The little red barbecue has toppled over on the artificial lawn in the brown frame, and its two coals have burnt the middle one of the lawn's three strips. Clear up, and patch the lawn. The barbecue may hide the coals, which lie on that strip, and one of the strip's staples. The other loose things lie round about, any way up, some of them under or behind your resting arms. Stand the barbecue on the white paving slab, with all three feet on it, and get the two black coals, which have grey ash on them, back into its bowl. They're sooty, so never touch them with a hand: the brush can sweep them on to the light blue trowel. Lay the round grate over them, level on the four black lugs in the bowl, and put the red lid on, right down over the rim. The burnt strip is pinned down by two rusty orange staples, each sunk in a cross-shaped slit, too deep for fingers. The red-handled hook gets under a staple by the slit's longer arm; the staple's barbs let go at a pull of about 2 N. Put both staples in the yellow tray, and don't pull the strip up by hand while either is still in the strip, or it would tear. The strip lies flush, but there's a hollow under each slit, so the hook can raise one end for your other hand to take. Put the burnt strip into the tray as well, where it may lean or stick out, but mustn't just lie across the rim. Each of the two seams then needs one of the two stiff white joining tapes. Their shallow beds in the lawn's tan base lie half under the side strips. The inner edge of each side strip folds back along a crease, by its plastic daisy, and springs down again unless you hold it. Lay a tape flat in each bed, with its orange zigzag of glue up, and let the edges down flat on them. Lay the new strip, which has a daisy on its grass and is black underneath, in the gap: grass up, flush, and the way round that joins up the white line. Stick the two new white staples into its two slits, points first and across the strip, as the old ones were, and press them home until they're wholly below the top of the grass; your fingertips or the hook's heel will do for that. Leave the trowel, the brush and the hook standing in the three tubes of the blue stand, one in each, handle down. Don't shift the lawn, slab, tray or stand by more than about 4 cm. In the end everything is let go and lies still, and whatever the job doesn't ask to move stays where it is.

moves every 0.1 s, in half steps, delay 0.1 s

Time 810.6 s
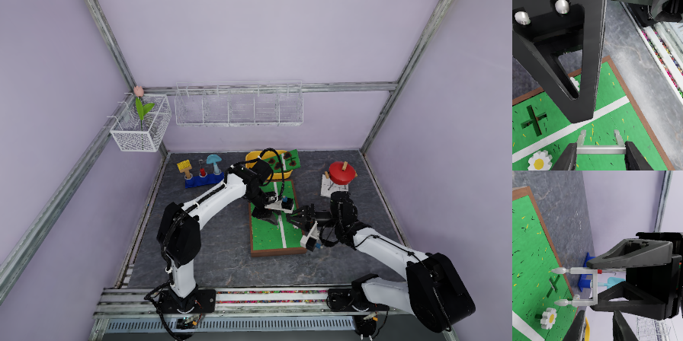C550 R527676337403519515482402513020 L519680335558577475461500408038

R544514504458528506500 L509502528504482502500
R542524505453532505500 L515506543505474504500
R542528508448536506500 L524512561507462507500
R542526508448538506500 L531516574507456507500
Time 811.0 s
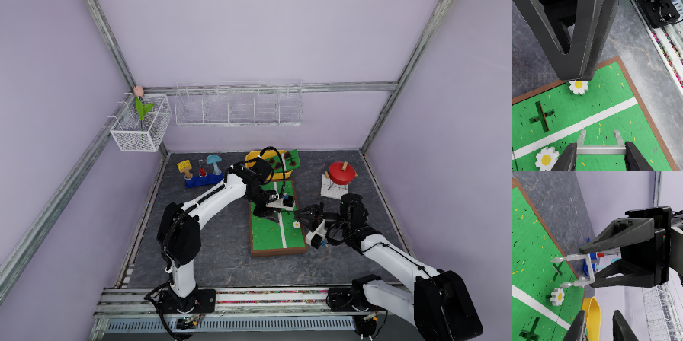C550 R534675338405519526489405528020 L521680339560578481468501405038

R543528510448540506500 L538522578507454510500
R544530511448542506500 L545528581507456510500
R546532510448542506500 L547538577503458512500
R546534510448542506500 L543548570501460512500
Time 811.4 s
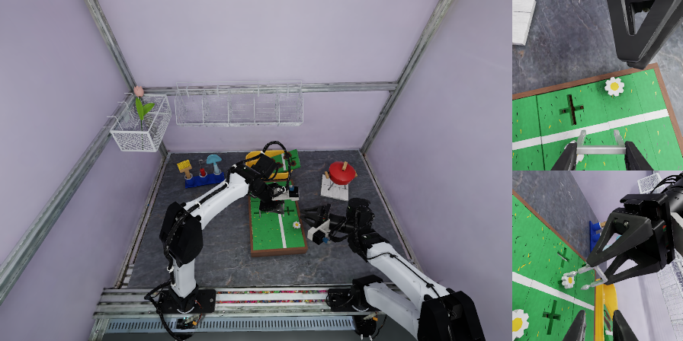C550 R540675339411521540499411546020 L525680348560580496487505401038

R546532510448542506500 L537546562501466512500
R547534509448542506500 L535540556501472509500
R547532509448544506500 L534538547503480508500
R547528509451544506500 L530542537502486506500
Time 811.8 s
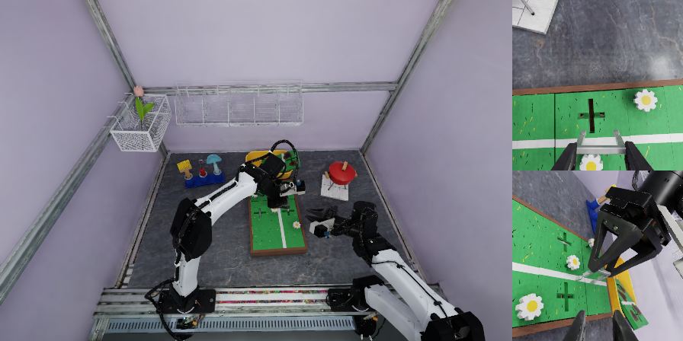C550 R546676341419527552513422561020 L530683355557582505502505400038

R546520510454544507500 L522554526498490508500
R548512513457544508500 L516562520494494509500
R549504515460544508500 L512558518494496509500
R548502513460544508500 L513550515496498508500
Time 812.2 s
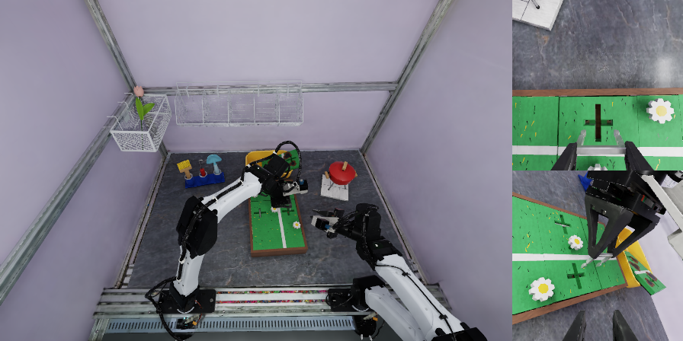C550 R551678342430536561529436571020 L533687358554584507505504400038

R548504511460544508500 L509538513499498506500
R547504509460544508500 L508530512
R547504509460544508500 L508528509
R546504507460542508500 L508528509
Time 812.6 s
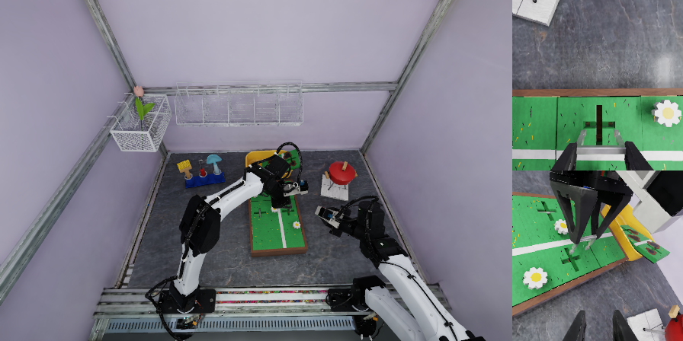C550 R557677343441545567546450574020 L533689358553584506506504400038

R546504507460542508500 L508528509
R548506506460542508500 L508528509
R547508505460542508500 L508528509
R546508503460542508500 L506526508
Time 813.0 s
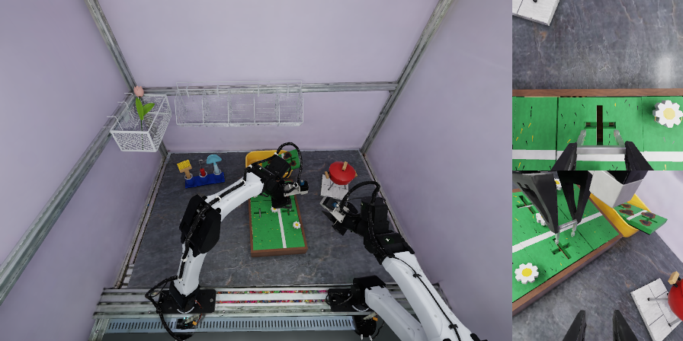C550 R563676345452554570562464570020 L533690358553585506506504400038

R543506502460542508500 L504520507
R543504502460542508500 L503506505
R543500502461540507500 L502498503
R543502502461540507500 L502498503
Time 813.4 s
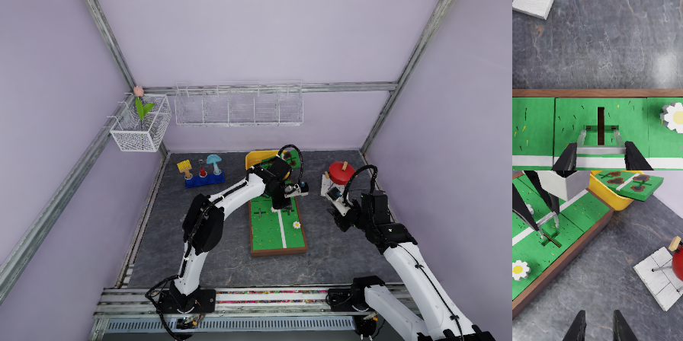C550 R568676346464565567576479562020 L534693359552585506506503400038

R540502502463538506500
R538500503466536506500
R536498502470532506500
R532498505475528505500
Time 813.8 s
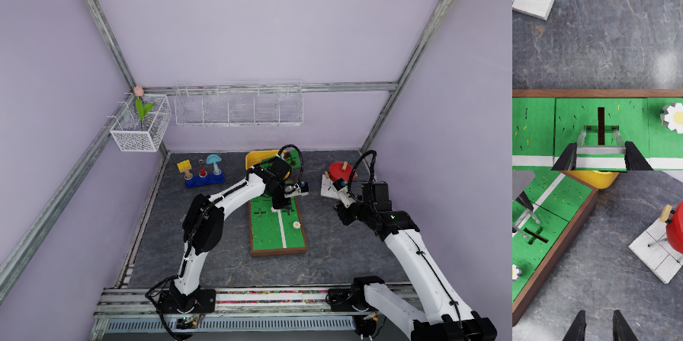C550 R573674348473574561586491549020 L534693359552585506506503400038

R523500501481518503500
R518500502482514502500
R518498502485514503500
R515496504488512501500
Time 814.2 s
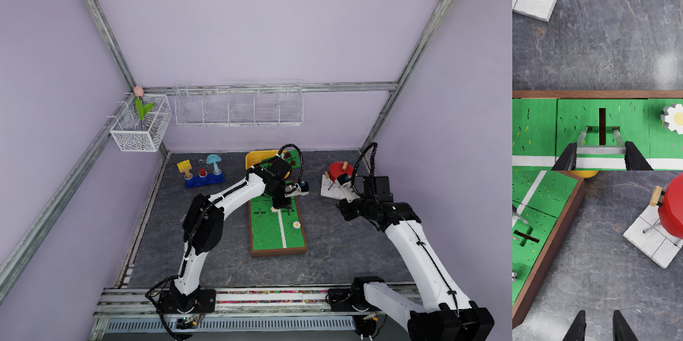C550 R576674349477579557591497541020 L534692359552585507506504400038

R516496506491510501500
R514496507491508501500
R513496508493506500500
R510496508496504501500
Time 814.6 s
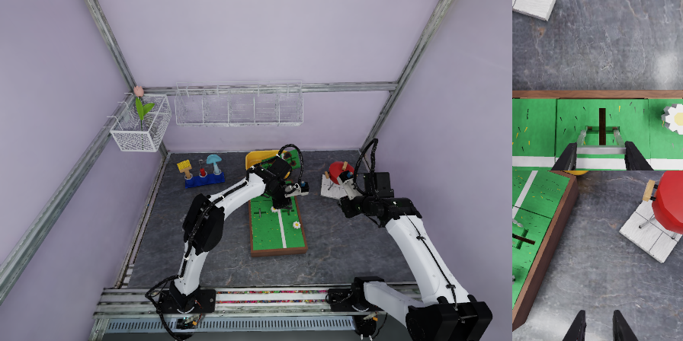C550 R578673350479581555593499537020 L534693359552585506506504400038

R507498503
R506498501
R506498501
R506498501
R506498501
R506498501
R504498502
R504498502
R504498502
R506498501
R506498501
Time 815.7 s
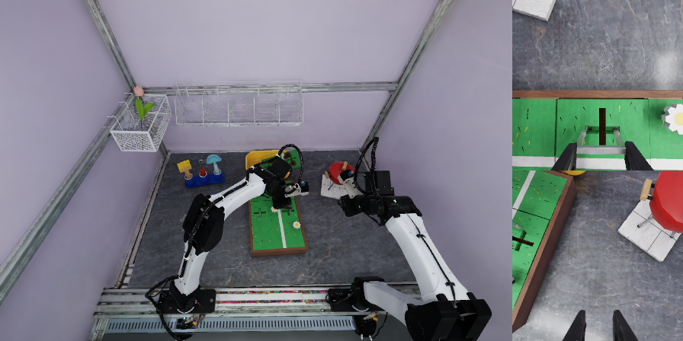C550 R578673350480581555593500536020 L534693359552585506506504400038

R504498502
hold
hold
hold
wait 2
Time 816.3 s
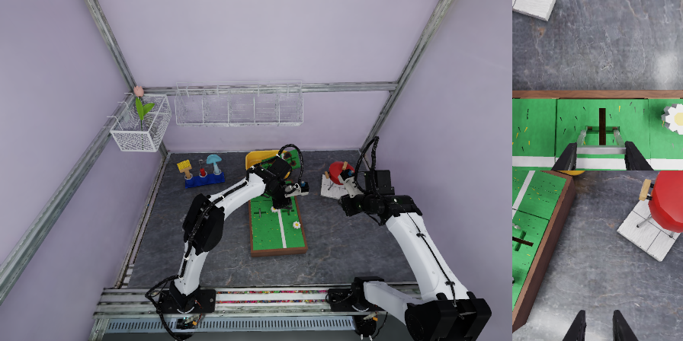C550 R579673351480581555594500535020 L534693359552585506506504400038

hold
hold
hold
hold
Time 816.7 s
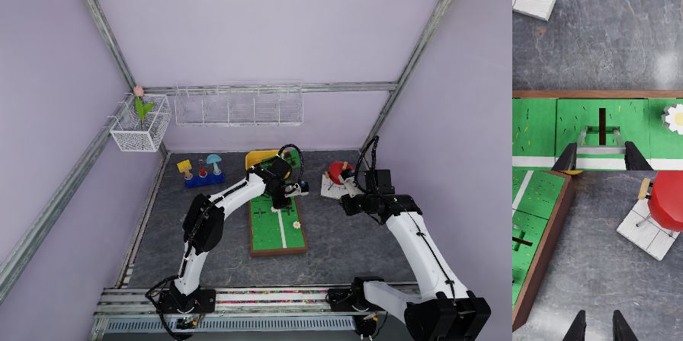C550 R579673351480582554594500535020 L534693359552585506506504400038

L499500498498500501500
L499500498498498504500
L498500497496498508500
L496504493495498511500
L493508490493498512500
L489512488493498512500
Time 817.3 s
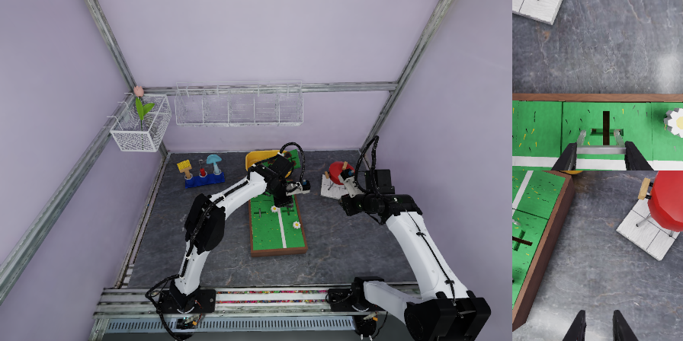C550 R579673351480582554594500535020 L535691360551586508507505400038

L489512488494498509500
L490510490493498507500
L492510491495500506500
L493508493496500505500
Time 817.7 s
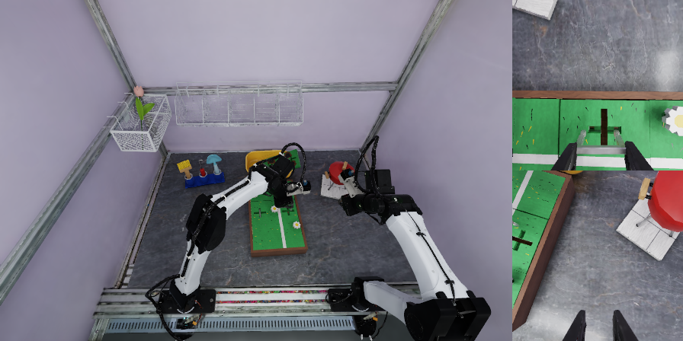C550 R579673351480582554594500535020 L535692360549587507507504400038

L493508493496500505500
L494508492
L494508492
L494508492
L494508492
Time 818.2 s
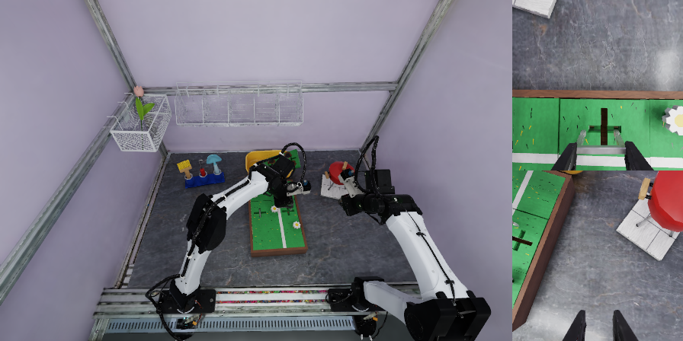C550 R579673351480582554594500535020 L535692360548587507507504400038

L494508492
L494508492
L494508492
L496506493
L495506496
L496504498
hold
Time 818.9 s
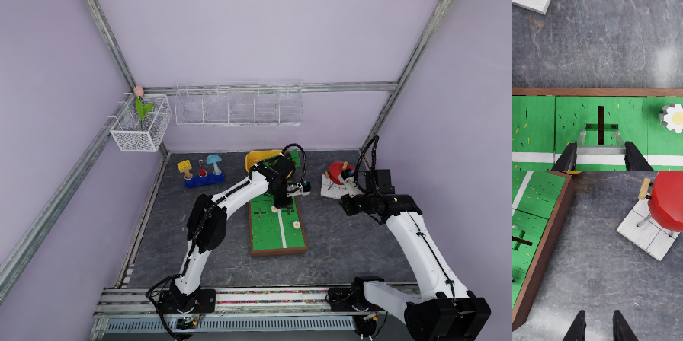C550 R579673351480582554594500535020 L534692359547588506507502400038

hold
L499510498
L499518498497500502500
L499524498495500503500
L499530498493500504500
L499532498493500504500
L499526498
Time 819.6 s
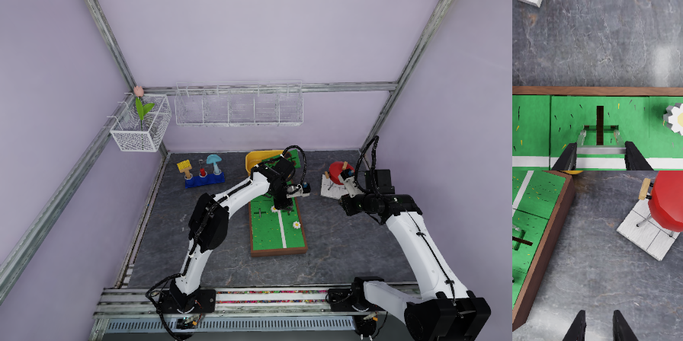C550 R579673351480582554594500535020 L534696359545589504507500400038

L499520498
L500520500
L500526500
L499530498
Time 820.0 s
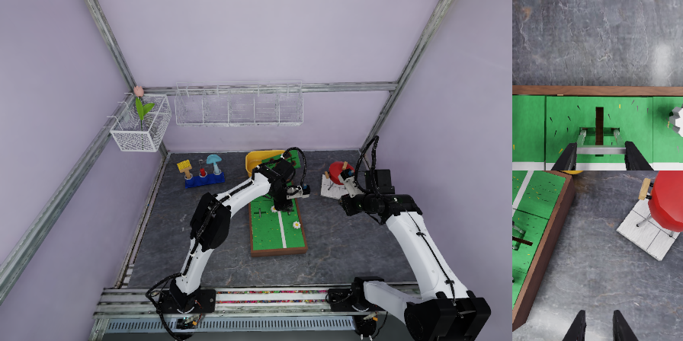C550 R579673351480582554594500535020 L534698359544590503507500400038

L499526498
L500526500
L500526500
L500526500
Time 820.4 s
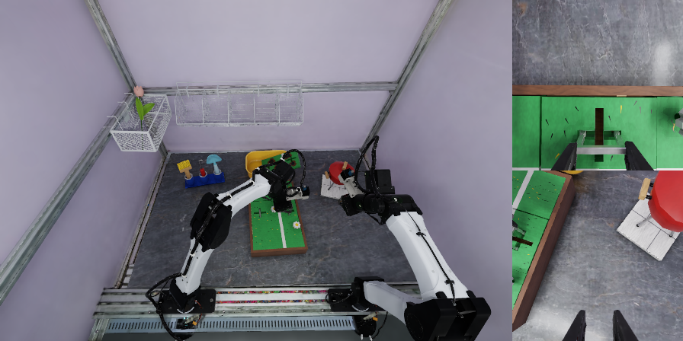C550 R579673351480582554594500535020 L534701359544590503507500400038

L500526500
L500524500
L500520500
L500516500
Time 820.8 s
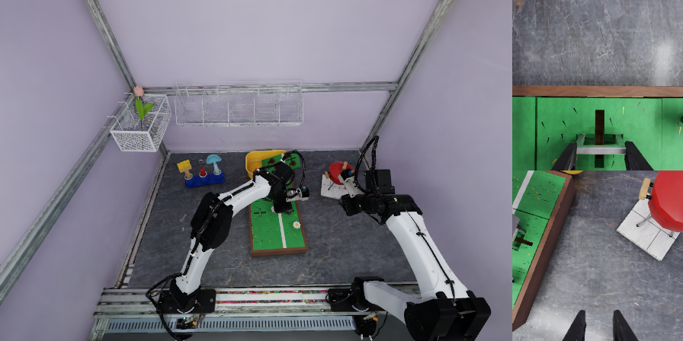C550 R579673351480582554594500535020 L534703359544590503507499400038

L499514498
L499514498
L499514498
L499512498
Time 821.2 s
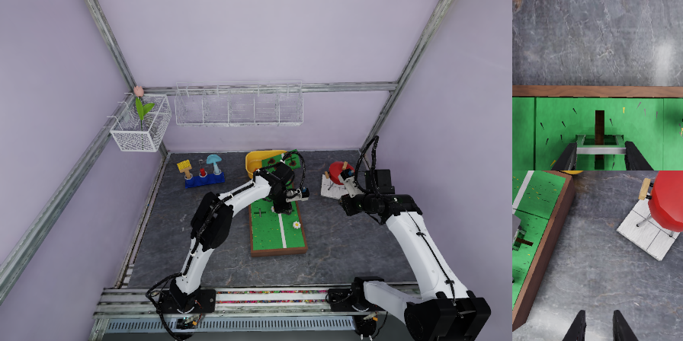C550 R579673351480582554594500535020 L534703359544590503507499400038

L499512498
L499508498
L500504500
hold
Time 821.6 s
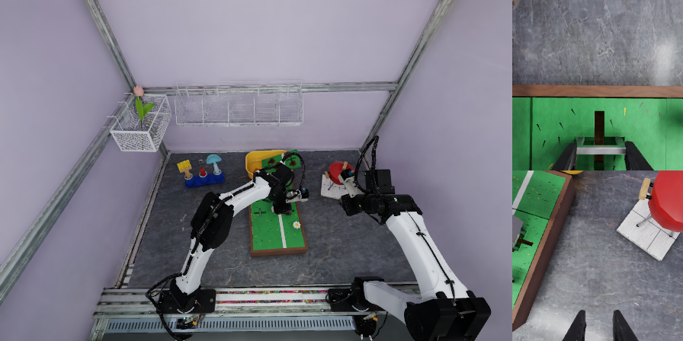C550 R579673351480582554594500535020 L534705359544590503507500400038

hold
L500500500498500501518
L497500499498500501518
L499500498498500501511
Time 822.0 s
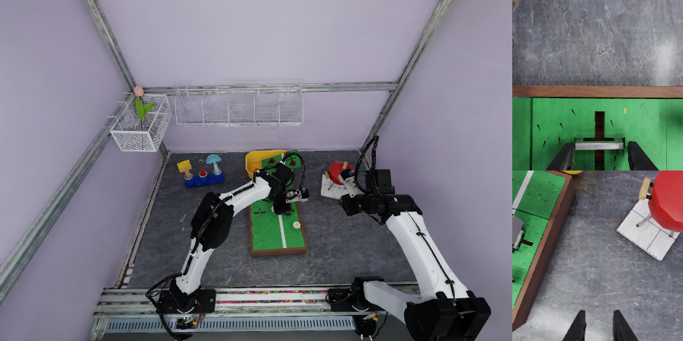C550 R579673351480582554594500535020 L534705359544590503507500400049

hold
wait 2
L500488500
L500480500
L500468500
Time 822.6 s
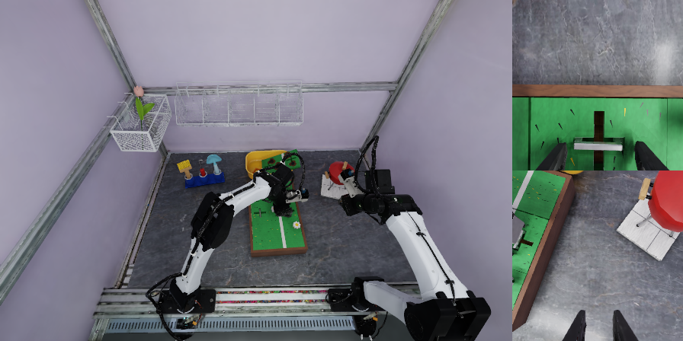C550 R579673351480582554594500535020 L534705359544590502507499400055

L500462500
L498462501502500499500
L498464504504500499500
L498474511508500502500
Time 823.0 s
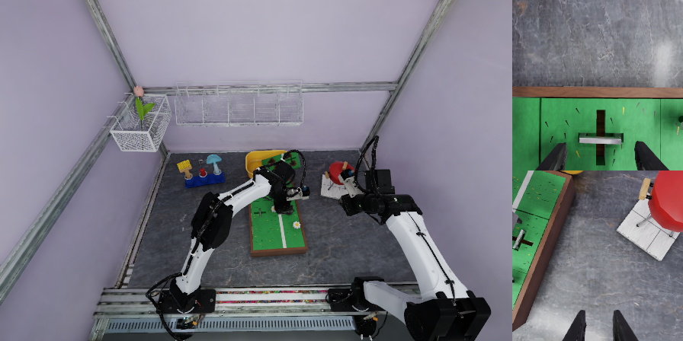C550 R579673351480582554594500535020 L534701359544590503507499400055

L499478520514500500500
L499482527520500501500
L500486529522500500500
L501488526520500501500
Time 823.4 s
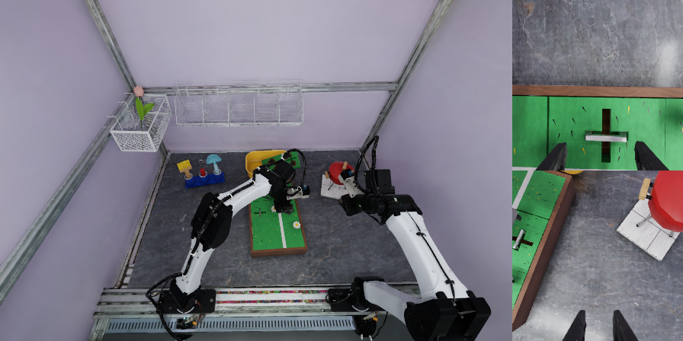C550 R579673351480582554594500535020 L534700361543590506508503400055

L500490524519502499500
L500488524519502499500
L499490520519502499500
L498488518517502500500
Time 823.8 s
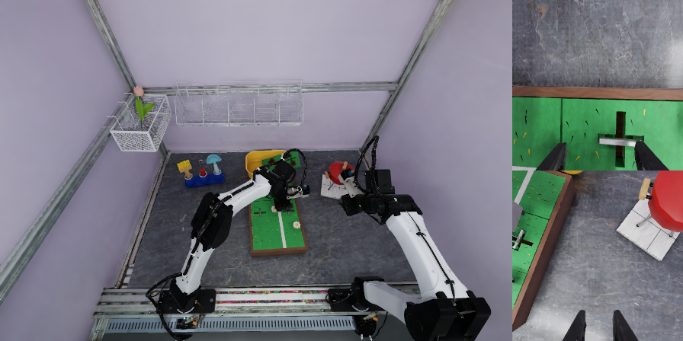C550 R579673351480582554594500535020 L534701364543590511508509401055

L500484517516502499500
L502478513513502498500
L502478511511502498500
L500478507509502499500
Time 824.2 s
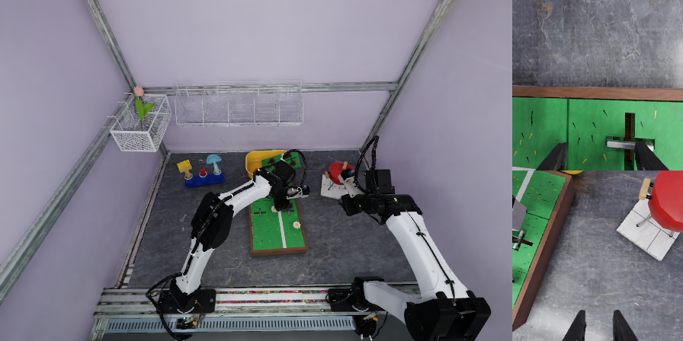C550 R579673351480582554594500535020 L534702365542589514508512401055

L500480507509502499500
L500480507508502497500
L502478506508502497500
L501478504508502497500
L501480504508500497500
L501480504508500497500
L501480504508502497500
L501478504508502497500
L501478504508502497500
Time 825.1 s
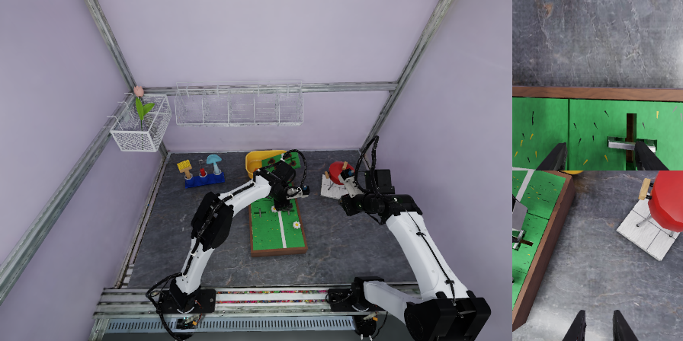C550 R579673351480582554594500535020 L534703366542589515507513401055

L501478504508502497500
L500478507506502498500
L500478510506500498500
L500482510506500498500
L501486512
L501490512504502499500
L500494510
L501492509
L501492509
L501494509
L501494509
L503492508
L503492508
L503492508
L501492509
L501492509
L502492506
L502492506
L502492506
L502492506
L501492512
L500492514504498499500
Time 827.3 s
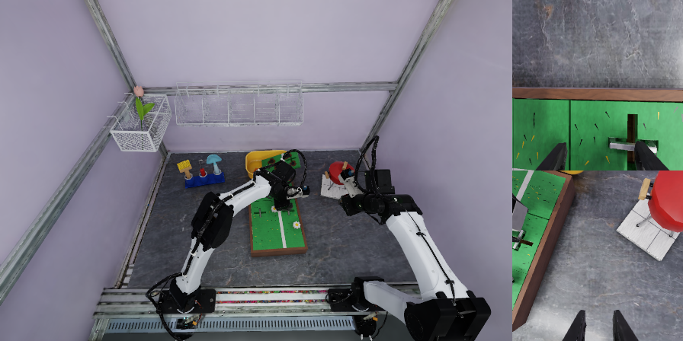C550 R579673351480582554594500535020 L534702366543589515507514401055

L498492516
L495498513504498499500
L495500511
L492500510
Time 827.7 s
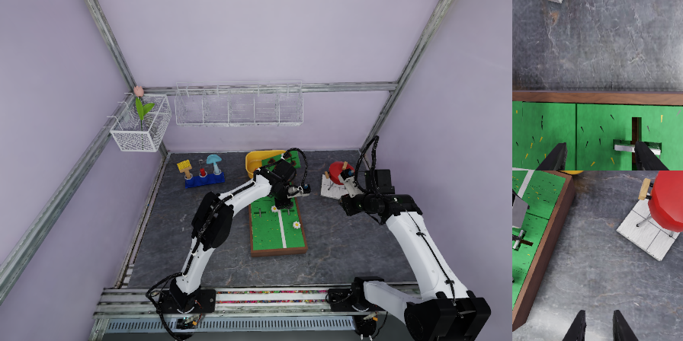C550 R579673351480582554594500535020 L535701367544588517506515401055

L494500509
L493502507
L493502507
L493502507
L493502507
L493502507
L492502506
L493502504
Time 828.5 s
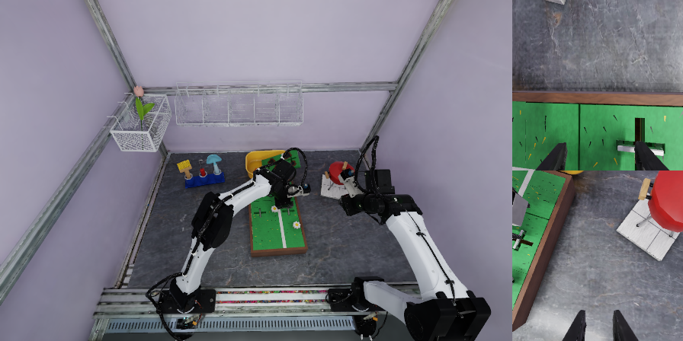C550 R579673351480582554594500535020 L535701368544588517507516402055

L493502504
L493502504
L493502504
L493502504
L495502503
L496502501
hold
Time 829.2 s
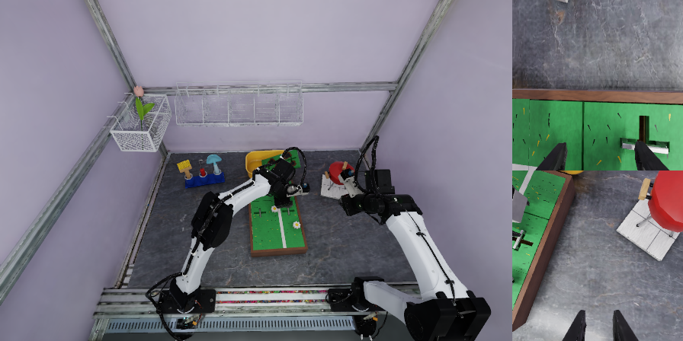C550 R579673351480582554594500535020 L535701368544588518507517402055

L499502496
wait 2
L498502494497500499500
L499502491
L498502487494500502500
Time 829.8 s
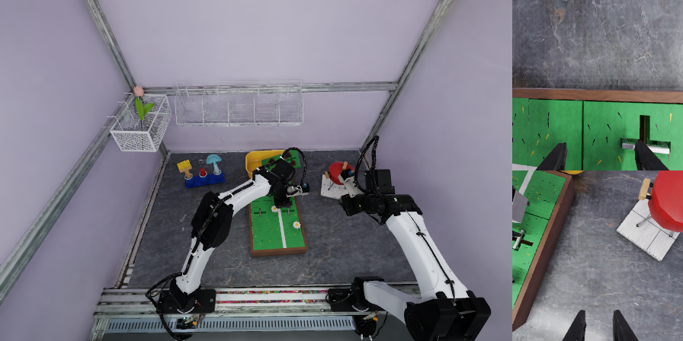C550 R579673351480582554594500535020 L534701368543588518507516402055

L500500486493502500500
L500498486493502500500
L499498484492502498500
L502498484492502498500
